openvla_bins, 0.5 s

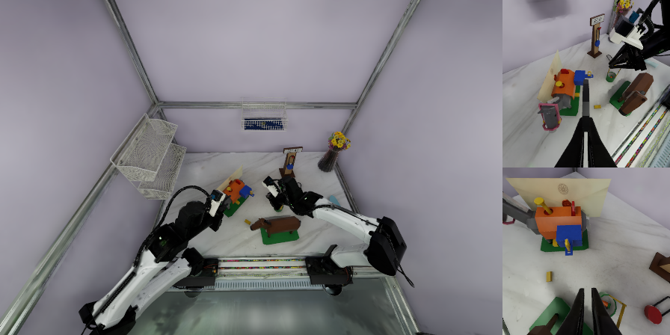R 88 141 820, -52 4 85, 67 -60 44, 8. L -117 167 678, 49 -20 85, 81 46 -37, 6. Camera 892, 1 -63 -77

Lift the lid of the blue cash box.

108 151 154 139 102 134 21 126 131 127 126 126 129 0
